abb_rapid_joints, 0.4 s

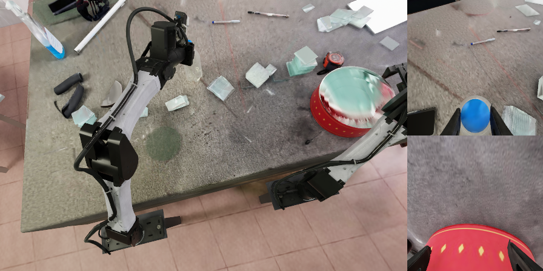R joints -61 140 128 -79 -10 29, 257 -698 60, 16 10 -98, -99 0 -16, 88. L joints -31 130 116 -19 2 1, 552 -34 196, 71 -45 -53, -54 -84 -1, 32. Camera -1 -12 776, 35 0 -94, -23 -97 -9
T_ROB_R: MoveAbsJ [-61.0,140.3,128.5,-79.4,-10.0,28.7], vmax, fine, tool0;
T_ROB_R: g_MoveTo 88.1;
T_ROB_L: MoveAbsJ [-30.7,129.6,116.1,-19.3,2.0,1.5], vmax, fine, tool0;
T_ROB_L: g_MoveTo 31.7;

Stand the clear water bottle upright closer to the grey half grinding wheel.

T_ROB_R: MoveAbsJ [-61.0,139.5,127.7,-81.0,-9.8,28.1], vmax, fine, tool0;
T_ROB_R: g_MoveTo 87.9;
T_ROB_L: MoveAbsJ [-30.5,128.1,113.4,-18.9,1.4,0.5], vmax, fine, tool0;
T_ROB_L: g_MoveTo 13.6;
